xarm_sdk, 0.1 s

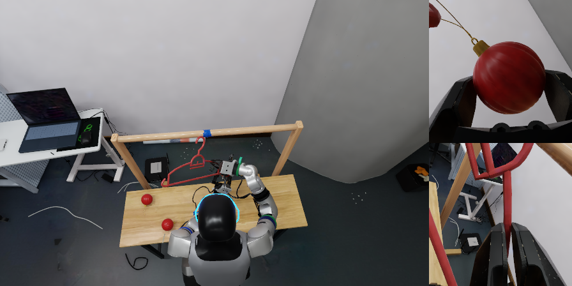R 346 18 339, 43 88 -19, 79 -27 55, 7. L 376 -41 183, 89 -31 32, -13 -86 -49, 60. Camera -146 10 1238, 55 0 -83, -2 -100 -1
right.set_servo_cartesian([345.5, 17.6, 339.3, 109.0, -54.5, 138.5])
right.set_gripper_position(78)
left.set_servo_cartesian([376.4, -40.8, 182.6, -56.8, -54.1, -137.2])
left.set_gripper_position(639)

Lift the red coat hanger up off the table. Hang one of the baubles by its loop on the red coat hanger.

right.set_servo_cartesian([353.7, 17.7, 341.1, 109.3, -54.6, 138.1])
right.set_gripper_position(0)
left.set_gripper_position(527)
